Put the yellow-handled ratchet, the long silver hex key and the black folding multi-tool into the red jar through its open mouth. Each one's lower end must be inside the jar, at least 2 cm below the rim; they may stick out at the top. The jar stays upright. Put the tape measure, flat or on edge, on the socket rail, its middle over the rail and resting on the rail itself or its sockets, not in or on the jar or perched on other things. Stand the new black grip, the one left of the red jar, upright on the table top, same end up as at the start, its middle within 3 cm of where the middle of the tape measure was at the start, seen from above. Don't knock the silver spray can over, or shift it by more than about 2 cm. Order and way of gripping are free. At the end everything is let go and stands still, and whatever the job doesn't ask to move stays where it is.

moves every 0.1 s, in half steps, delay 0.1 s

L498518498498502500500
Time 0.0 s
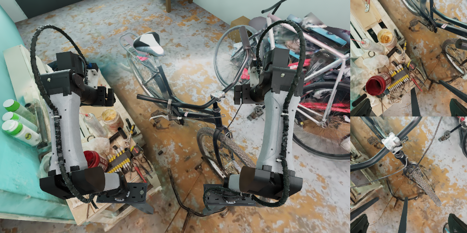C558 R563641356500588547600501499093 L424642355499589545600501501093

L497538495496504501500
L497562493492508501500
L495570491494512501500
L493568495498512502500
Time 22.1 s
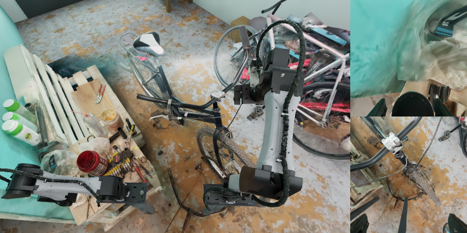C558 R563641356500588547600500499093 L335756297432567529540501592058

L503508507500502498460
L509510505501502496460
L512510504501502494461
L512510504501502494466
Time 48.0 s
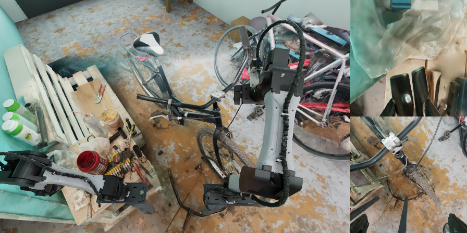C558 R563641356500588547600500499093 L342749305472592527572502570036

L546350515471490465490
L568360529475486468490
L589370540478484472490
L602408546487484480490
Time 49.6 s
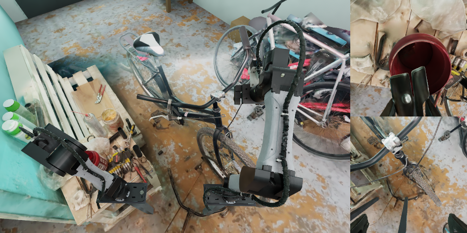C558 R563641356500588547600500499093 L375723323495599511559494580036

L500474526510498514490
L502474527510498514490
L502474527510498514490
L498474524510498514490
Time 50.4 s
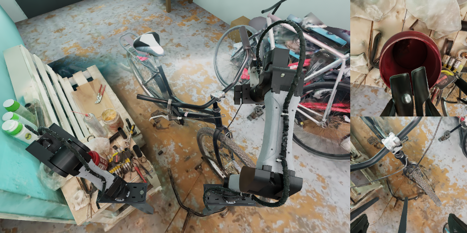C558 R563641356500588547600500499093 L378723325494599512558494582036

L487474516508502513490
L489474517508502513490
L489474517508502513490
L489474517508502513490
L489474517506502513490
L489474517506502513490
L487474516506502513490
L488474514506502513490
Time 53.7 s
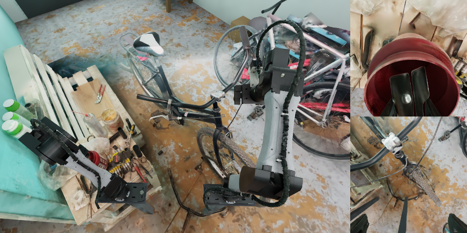C558 R563641356500588547600500499093 L376736327505600505557493582036

L499522506497502495490
L499520506497502495490
L497518508497502495490
L497520508497502495490
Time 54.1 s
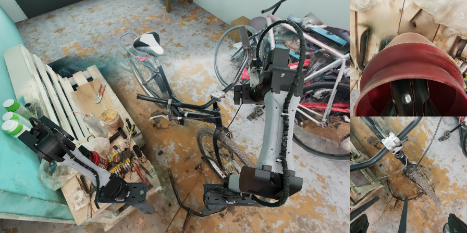C558 R563641356500588547600500499093 L377740327509600503557493582036

L499516506497502495490
L499516506497502495490
L499516506497502495490
L499518506495502495490
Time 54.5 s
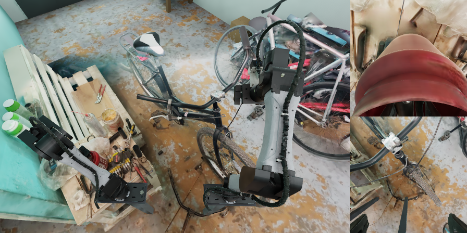C558 R563641356500588547600500499093 L376743328511599502557493581036

L504516503495502495490
L504510503
L502504502
hold
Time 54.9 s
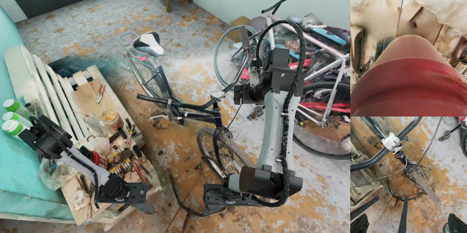C558 R563641356500588547600500499093 L376744328512599501558493581036

hold
L504504501
L504504501
L504502499
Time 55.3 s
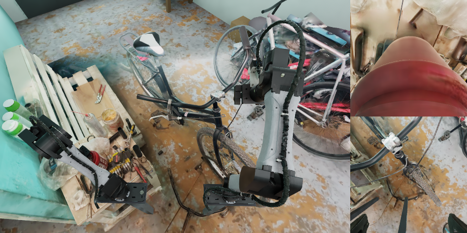C558 R563641356500588547600500499093 L376744329512599501558493581036

L504502499
L504500499
L504500499
L504500499
L504500499
L504500499
L504502499
L505502497
L505502497
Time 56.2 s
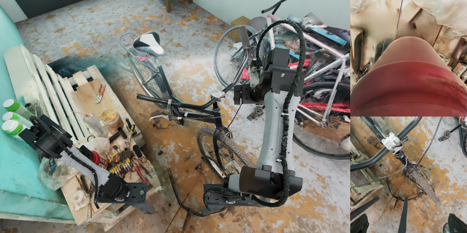C558 R563641356500588547600500499093 L376745329512599500558493581036

L503500496
hold
L502500498500500498514
hold
hold
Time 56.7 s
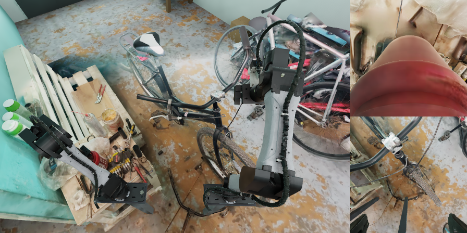C558 R563641356500588547600500499093 L376745329512599500558493581041

L502500498500500498495
L502502498500500500494
L503502496500500500495
L503502496
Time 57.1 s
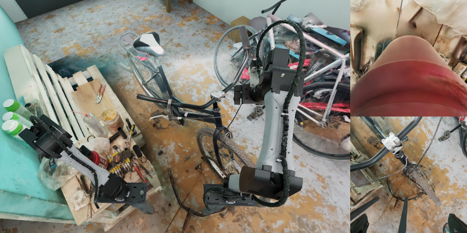C558 R563641356500588547600500499093 L376744329512599500558493581041

L503502496
hold
L503502496
hold
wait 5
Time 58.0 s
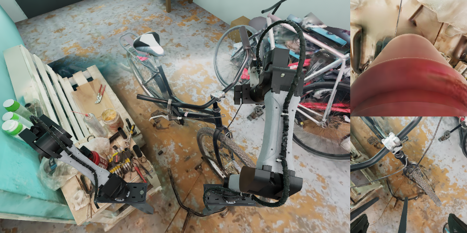C558 R563641356500588547600500499093 L377745328513599500558493581040

hold
L498482502503500505500
L496464501505500509500
L491430503510502516500
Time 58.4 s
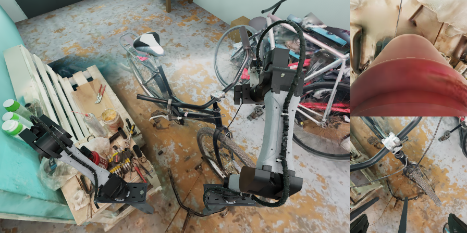C558 R563641356500588547600500499093 L377745328513599500558493581040

L485402508512502524500
L493380517508514528500
L506372525500524526500
L530410543495534517500
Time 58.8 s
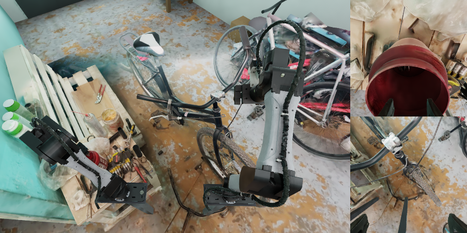C558 R563641356500588547600500499093 L375731330500600506560495580040

L546448556493538509500
L540478553491534503500
L538488556494532501500
L535494564496532501500
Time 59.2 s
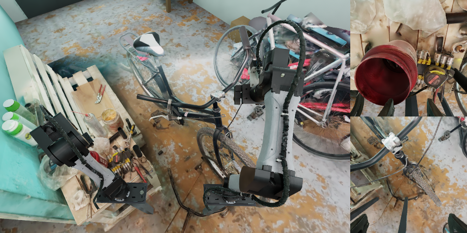C558 R563641356500588547600500499093 L382722340496600504576500565040

L536500566496532501500
L540504571496534501500
L539502573498534502500
L536502570498532502500
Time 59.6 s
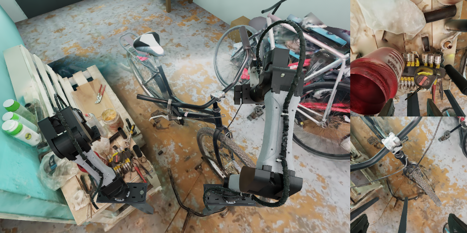C558 R563641356500588547600500499093 L390724351497600503586501551040

L537504573498532502500
L539510573498532502500
L541512573496534501500
L543516574496534501500
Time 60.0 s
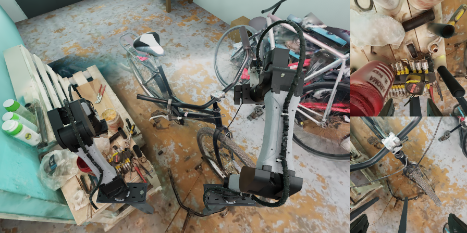C558 R563641356500588547600500499093 L396725361497600503593501537040

L541520573496532501500
L542522571496532501500
L529516547496522501500
L529518547496522501500
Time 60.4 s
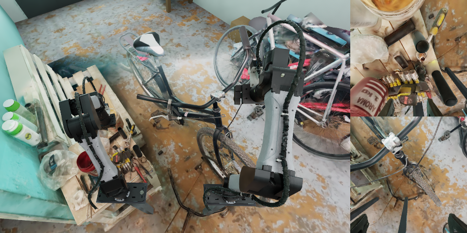C558 R563641356500588547600500499093 L403730372498600502598502522040

L530524551496524501500
L538532567495528503500
L533526548498524502500
L532526543496522501500
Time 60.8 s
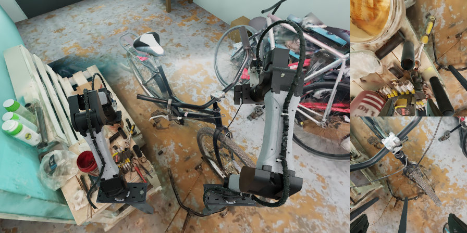C558 R563641356500588547600500499093 L408734381498600501599502510040

L531530549495522503500
L534538568497526504500
L531530547496522501500
L527540533496520501500
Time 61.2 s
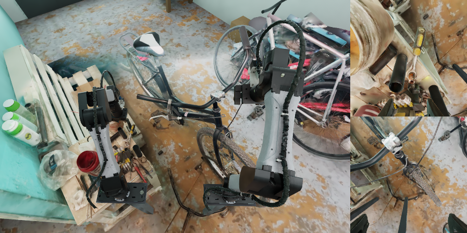C558 R563641356500588547600500499093 L413740389497600500600503500040

L518552529495516503500
L518568539497516504500
L518576537497516504500
L515570533499514504500
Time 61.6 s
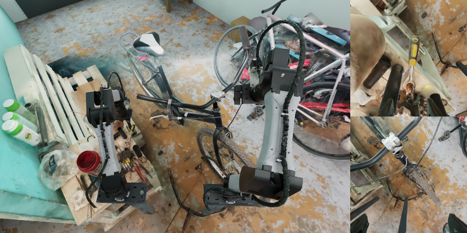C558 R563641356500588547600500499093 L416749394497600497600503492040

L508556530503510505500
L502542529505508505500
L500534528505506505500
L502524527506506503500
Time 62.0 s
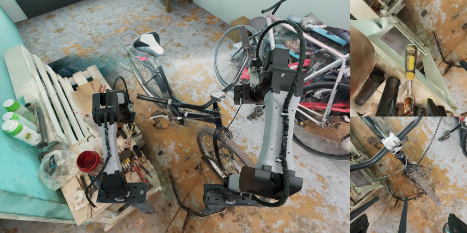C558 R563641356500588547600500499093 L417759395496600496599504488040

L504520525504506503500
L505518519504506503500
L505520519504506503500
L506522515502504502500
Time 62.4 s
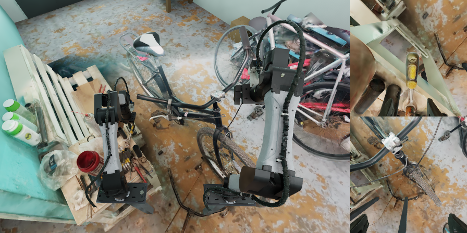C558 R563641356500588547600500499093 L417762398495600497599505487040

L504522515
L503522517502504502500
L504514513
L504508513
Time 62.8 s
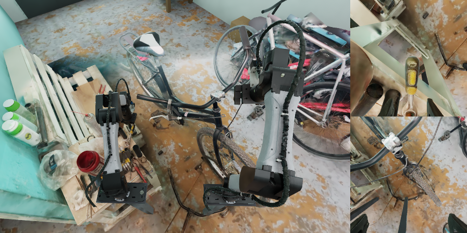C558 R563641356500588547600500499093 L417765398495600497599505487040

L504504511
L504504513
L504504511
L504504511
L504504511
L504504511
L504504511
L504504511
L504504511
L505504507
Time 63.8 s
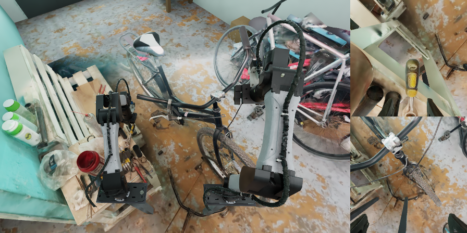C558 R563641356500588547600500499093 L417765399494600498599505487040

L504504503
hold
hold
hold
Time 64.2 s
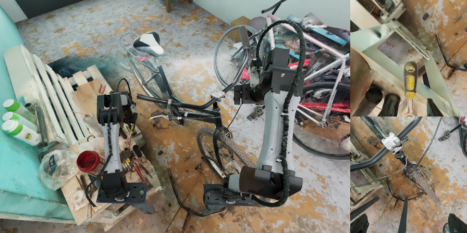C558 R563641356500588547600500499093 L418766399494600498599506485040

L498516500
L498532500
L498548500
L498552498500498500500
L498542500
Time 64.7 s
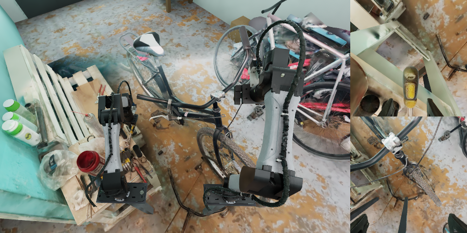C558 R563641356500588547600500499093 L418771399494600497599506485040

L497530504
L496520510
L496516510
L497514508
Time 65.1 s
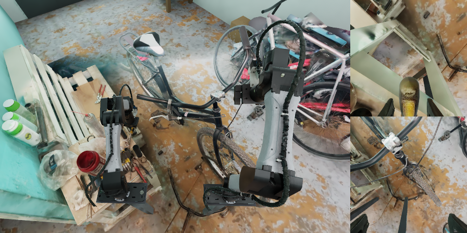C558 R563641356500588547600500499093 L418777399494600497599506485040

L498514502
L496516501
L496516501
L496516501
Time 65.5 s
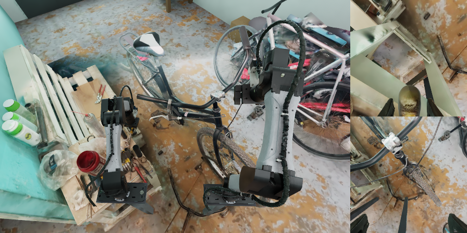C558 R563641356500588547600500499093 L418779399494600498599506485040

L496510501502498500460
L496504501502498500460
L496500501502498500477
L496500499500498500477
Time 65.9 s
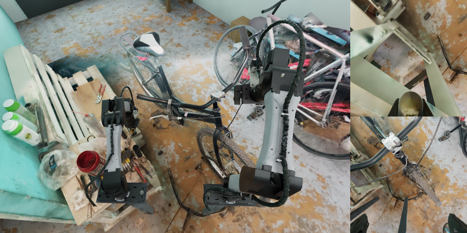C558 R563641356500588547600500499093 L418781399494600498599506485023

L496500499500498500477
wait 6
L501484504
L505468509
L504430511
L504390513
L506346511501498496490
L506358515
L506346515503498494490
L506350487505498493490
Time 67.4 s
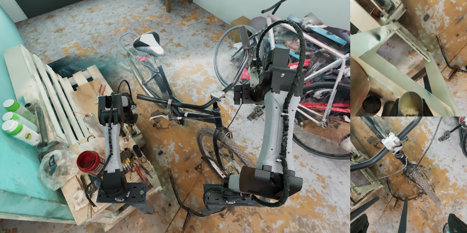C558 R563641356500588547600500499093 L417765403493600501599507485024

L507344453504498490490
L504334438512500490490
L496328449522500489490
L477332456534498489490
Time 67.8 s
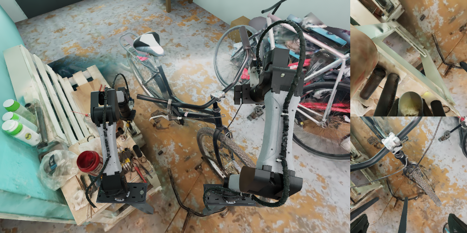C558 R563641356500588547600500499093 L419745393497600503599503486024

L463340462542500490490
L449352464550500490490
L442358469554502490490
L440362470558504491490
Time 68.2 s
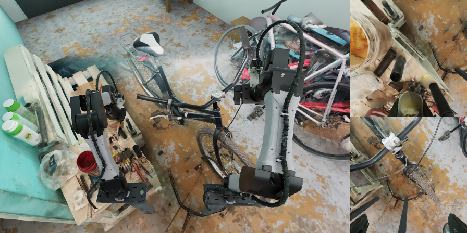C558 R563641356500588547600500499093 L412726385500598518599502490024

L439362476562506493490
L442370471564506494490
L443378465564508494490
L449400462561510495490
